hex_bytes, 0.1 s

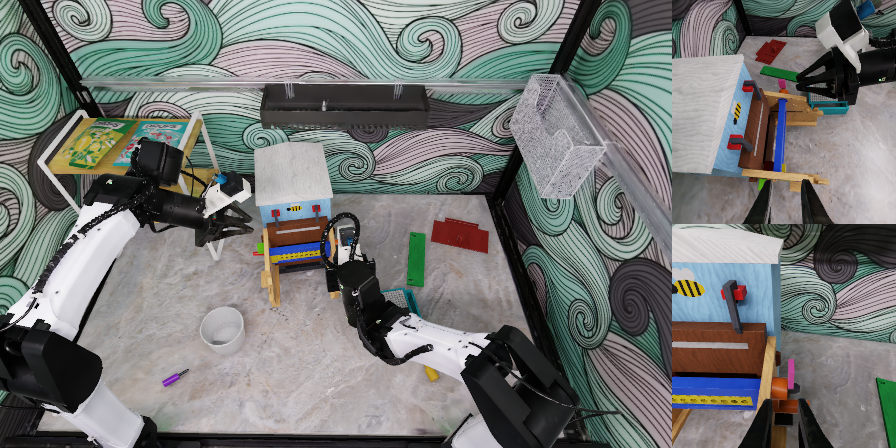R 13 675 500, -18 21 96, 98 -2 18, 18. L -177 568 481, 78 59 23, 20 12 -97, 21. Camera 885, 0 76 65, 100 0 0

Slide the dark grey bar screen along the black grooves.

7FF7FF7E07FF80380BCC4800800800800800800C69
